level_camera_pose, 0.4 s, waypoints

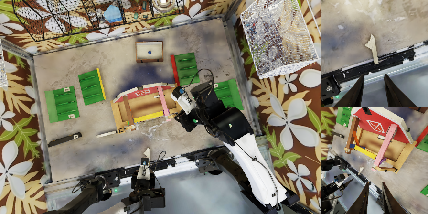R 73 614 15, -50 87 2, 70 39 60, 26. L -71 783 -246, 4 96 29, 99 -2 -10, 43. Camera 867, 0 100 8, 100 0 0
R518654254450587502570539560026 L482696188504596529599498490043

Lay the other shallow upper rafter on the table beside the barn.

R518654254450587502570539560025 L484697189496594533600503503044
